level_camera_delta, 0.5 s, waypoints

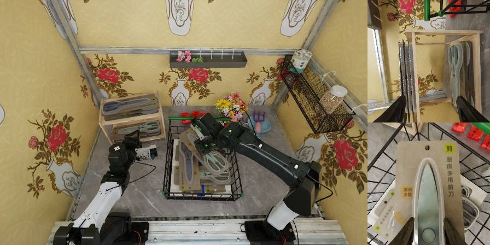R 76 666 422, -26 87 42, 84 -2 55, 38. L -211 684 474, 18 23 96, -1 97 -23, 67. Camera 884, 0 77 64, 100 0 0

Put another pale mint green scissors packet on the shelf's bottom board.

R477468496500481502462 L567476456509528498501
